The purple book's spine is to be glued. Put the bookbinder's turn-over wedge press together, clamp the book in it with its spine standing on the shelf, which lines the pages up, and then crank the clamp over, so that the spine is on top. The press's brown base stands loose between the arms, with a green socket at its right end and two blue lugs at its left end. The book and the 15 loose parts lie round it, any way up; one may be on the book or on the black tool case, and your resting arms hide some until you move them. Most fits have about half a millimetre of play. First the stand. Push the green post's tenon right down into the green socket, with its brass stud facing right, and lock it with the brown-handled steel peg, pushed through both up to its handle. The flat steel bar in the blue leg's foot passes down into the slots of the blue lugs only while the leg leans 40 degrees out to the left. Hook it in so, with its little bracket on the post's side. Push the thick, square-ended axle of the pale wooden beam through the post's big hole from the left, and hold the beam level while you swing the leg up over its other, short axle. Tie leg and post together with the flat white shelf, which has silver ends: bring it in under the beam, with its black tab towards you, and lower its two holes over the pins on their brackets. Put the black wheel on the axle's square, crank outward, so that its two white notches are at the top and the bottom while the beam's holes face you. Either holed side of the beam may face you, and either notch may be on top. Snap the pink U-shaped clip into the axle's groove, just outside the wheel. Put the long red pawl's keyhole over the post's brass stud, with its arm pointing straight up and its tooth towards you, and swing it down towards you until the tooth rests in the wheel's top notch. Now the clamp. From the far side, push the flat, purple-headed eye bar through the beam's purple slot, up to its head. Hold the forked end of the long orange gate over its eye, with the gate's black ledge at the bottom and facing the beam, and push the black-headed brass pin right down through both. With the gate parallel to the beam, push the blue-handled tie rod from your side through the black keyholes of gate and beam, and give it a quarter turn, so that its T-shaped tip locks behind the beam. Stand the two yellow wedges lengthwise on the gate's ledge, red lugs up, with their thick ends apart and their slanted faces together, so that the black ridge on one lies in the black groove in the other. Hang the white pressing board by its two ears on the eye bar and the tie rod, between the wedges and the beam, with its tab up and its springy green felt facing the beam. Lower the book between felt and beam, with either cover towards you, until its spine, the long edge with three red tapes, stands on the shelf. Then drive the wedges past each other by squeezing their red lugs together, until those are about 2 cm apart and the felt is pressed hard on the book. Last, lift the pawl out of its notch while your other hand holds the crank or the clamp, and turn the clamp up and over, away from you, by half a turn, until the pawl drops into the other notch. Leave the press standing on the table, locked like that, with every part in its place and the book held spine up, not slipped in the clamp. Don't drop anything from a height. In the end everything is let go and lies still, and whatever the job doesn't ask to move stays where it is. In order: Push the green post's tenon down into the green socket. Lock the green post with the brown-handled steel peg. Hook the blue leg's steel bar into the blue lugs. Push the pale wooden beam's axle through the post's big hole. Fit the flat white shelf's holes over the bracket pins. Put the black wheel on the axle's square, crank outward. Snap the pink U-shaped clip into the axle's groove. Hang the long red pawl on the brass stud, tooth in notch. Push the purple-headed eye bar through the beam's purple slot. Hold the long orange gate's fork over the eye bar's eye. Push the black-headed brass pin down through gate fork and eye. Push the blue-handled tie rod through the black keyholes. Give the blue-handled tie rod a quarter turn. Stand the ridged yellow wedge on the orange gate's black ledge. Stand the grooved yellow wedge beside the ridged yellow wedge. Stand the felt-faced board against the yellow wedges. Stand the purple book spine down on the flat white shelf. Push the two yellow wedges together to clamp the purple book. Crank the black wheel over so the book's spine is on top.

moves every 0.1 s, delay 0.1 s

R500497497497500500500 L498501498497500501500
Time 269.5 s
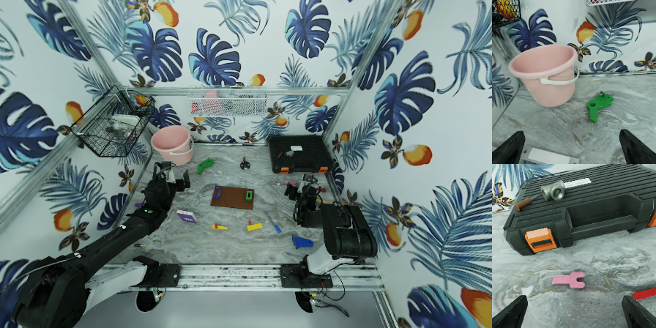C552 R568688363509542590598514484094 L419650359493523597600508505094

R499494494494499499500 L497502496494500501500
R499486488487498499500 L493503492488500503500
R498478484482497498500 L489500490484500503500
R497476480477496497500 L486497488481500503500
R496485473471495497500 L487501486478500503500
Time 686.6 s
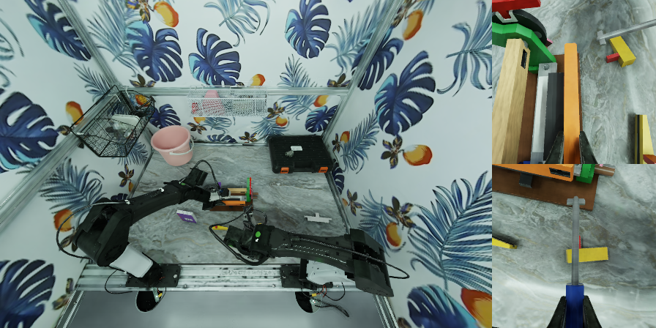C552 R504680302498586550599495513016 L473681335568573507499510400014

R473494508517514506490
R479498508515512505490
R485498510514511505490
R490496510512508504490
R494498511510506503490
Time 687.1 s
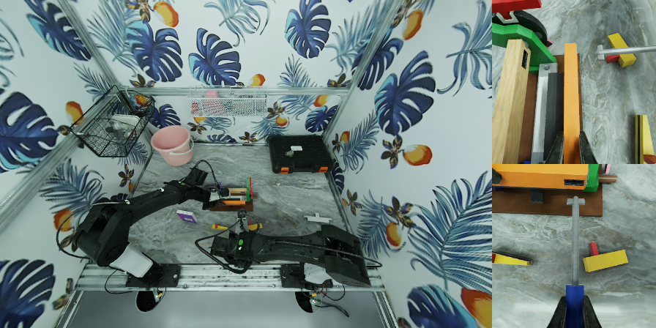C552 R496684302501580560600498501016 L473681335568573507499510400014

R496498512508504502490
R499500512507503500490
R502501510507503499490
R505502510506502498490
R506504510506502497490
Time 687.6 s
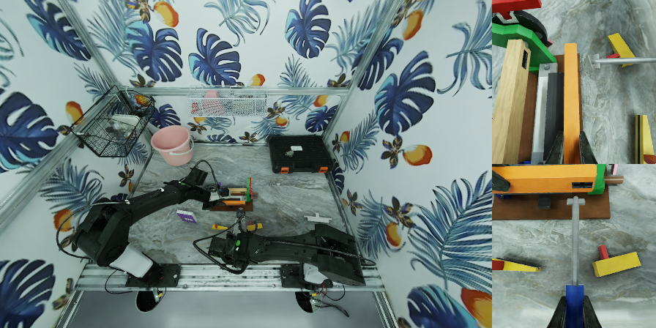C552 R493685303498579561600503499016 L473681335568573507499510400014

R506506510506502496490
R506506510506501496490
R506504509506501496490
R506500508505501496490
R505498507505501496490
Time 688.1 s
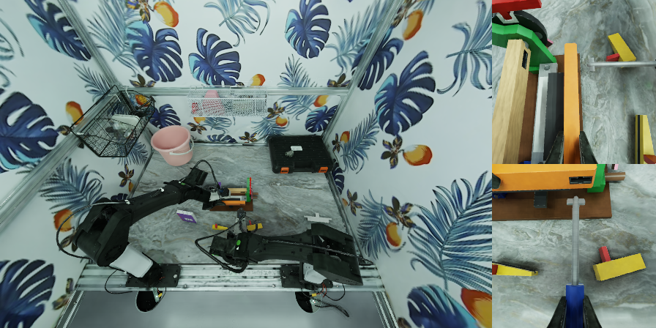C552 R493687304498579562600504498016 L473681335568573507499510400014

R506498507505501496490
R506498507505501496490
R506498506505501496490
R506498505505501496490
R505498504504501497490
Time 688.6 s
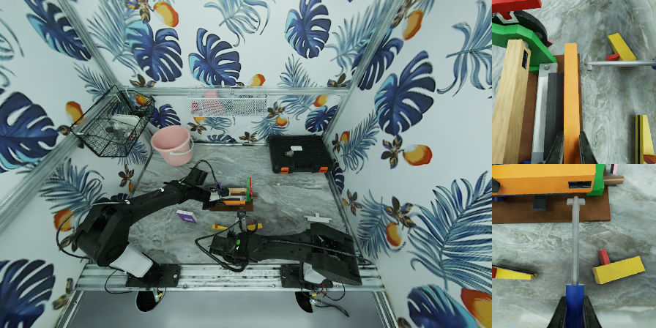C552 R494687305499577564600503498016 L473681335568573507499510400014

R504499502502500497490
R503499500
R502500499
hold
hold
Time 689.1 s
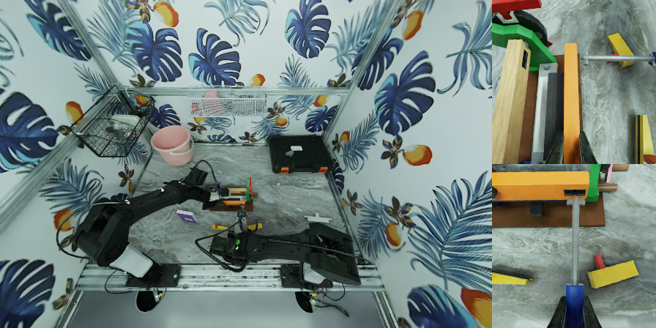C552 R495687306502576565600500497016 L473681335568573507499510400014

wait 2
R498499500
R498498501499498502490
R498498501
hold
R499499501
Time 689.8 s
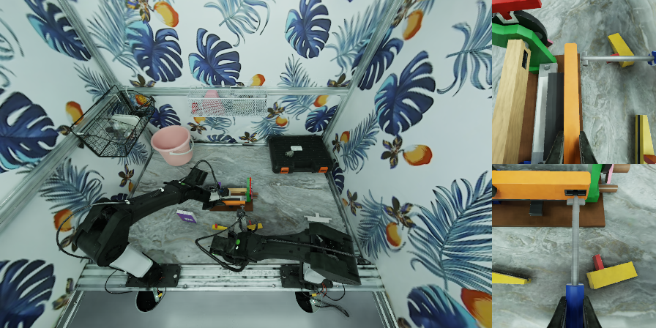C552 R495687306502576565600498499016 L473681335568573507499510400014

R499498502
R499498502
R498498502
R498499502
R498499502
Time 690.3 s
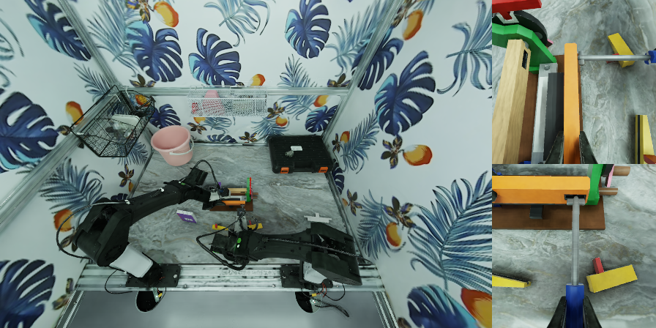C552 R495686308501575566600499499016 L473681335568573507499510400014

R498499501
R498499500
R498499499
R498499499
hold
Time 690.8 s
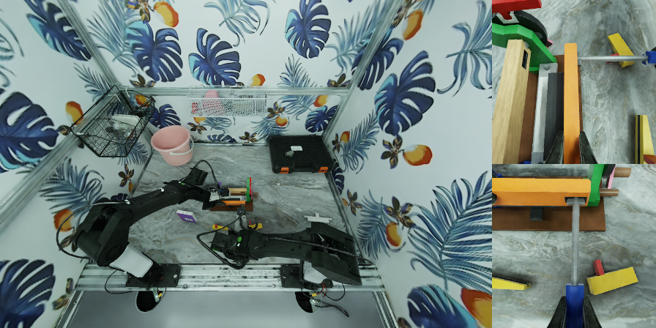C552 R495686308500576565600500499016 L473681335568573507499510400014

R500500501
R500500502
R500500503
R500500503
R500500504
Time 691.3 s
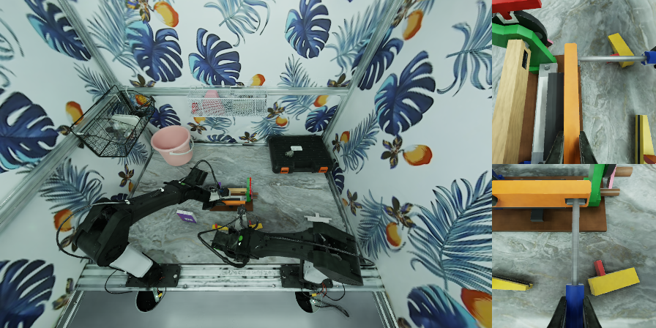C552 R495686309500576565600501499016 L473681335568573507499510400014

R500500504
R500499504
R500500502
R500500501
hold
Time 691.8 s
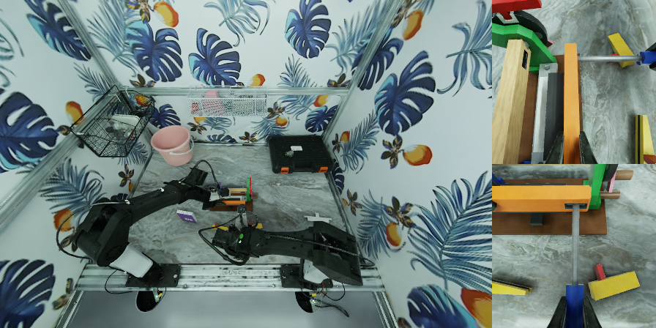C552 R495686310500576565600501499016 L473681335568573507499510400014

hold
R500500502
R500500504
R500499506
R500499506
R500499507
R500499507
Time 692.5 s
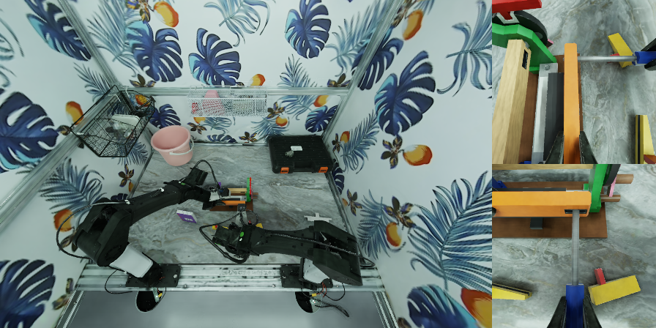C552 R495686312499576565600501500016 L473681335568573507499510400014

R500499508
R500499509
R500499510
R500498510
R500498511
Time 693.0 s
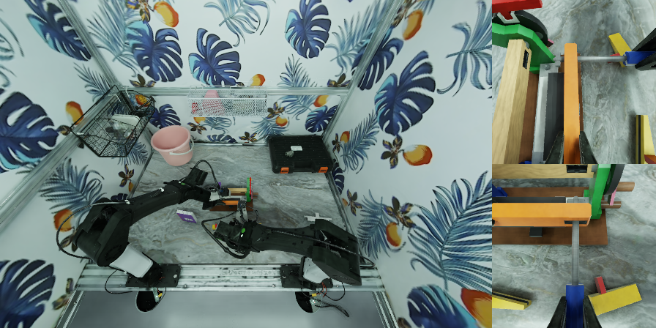C552 R495686315499576565600502500016 L473681336568573507500510401014

R500498512
R500498512
R500498511
R499499509
R499499509
